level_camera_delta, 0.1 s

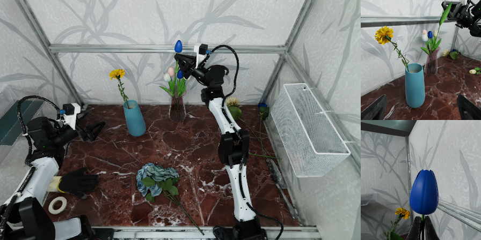R -10 447 717, -82 -40 41, 42 7 90, 3. L -344 586 494, 65 10 76, 76 -2 -65, 95. Camera 885, 0 77 64, 100 0 0

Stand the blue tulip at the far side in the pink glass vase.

R493542519490500494497 L500500500500500500501
